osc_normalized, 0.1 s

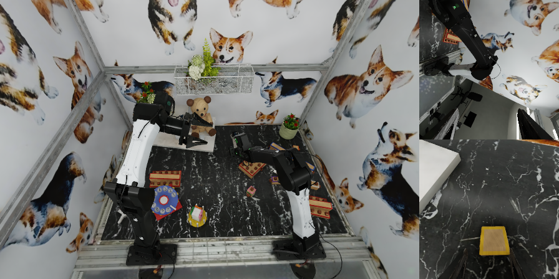R 522 -91 29, 67 20 -72, 28 -96 0, 49. L 300 70 419, -10 -96 -26, 33 -28 90, 67. Camera -130 71 884, 65 -2 -76, -3 -100 0

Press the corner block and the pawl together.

[0.004, 0.001, -0.014, -0.002, 0.011, 0.009, -0.07, 0.000, 0.000, 0.000, 0.000, 0.000, 0.000, -0.48]
